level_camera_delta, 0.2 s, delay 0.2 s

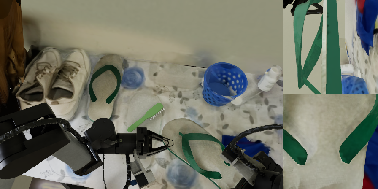R 243 680 170, -27 89 36, 68 -8 73, 92. L 73 694 265, 100 2 0, -2 100 8, 10. Camera 799, 0 85 52, 100 0 0

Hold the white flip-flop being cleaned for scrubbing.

R506477490499500501501 L500493499501500497490
